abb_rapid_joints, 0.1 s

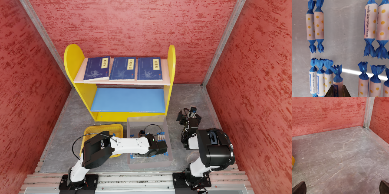R joints -1 91 15 62 11 6, 372 -344 115, 95 -21 -23, -23 -97 -5, 93. L joints -73 125 88 -67 -22 -78, 158 -13 27, 30 32 -90, 7 -95 -31, 11. Camera -118 -62 887, 63 0 -77, -1 -100 -1
T_ROB_R: MoveAbsJ [-0.9,90.9,14.6,62.5,11.0,6.0], vmax, fine, tool0;
T_ROB_R: g_MoveTo 93.2;
T_ROB_L: MoveAbsJ [-73.5,124.8,88.4,-67.5,-22.1,-77.8], vmax, fine, tool0;
T_ROB_L: g_MoveTo 11.3;

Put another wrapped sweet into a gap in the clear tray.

T_ROB_L: MoveAbsJ [-73.5,123.7,88.2,-67.0,-22.1,-77.9], vmax, fine, tool0;
T_ROB_L: g_MoveTo 26.3;
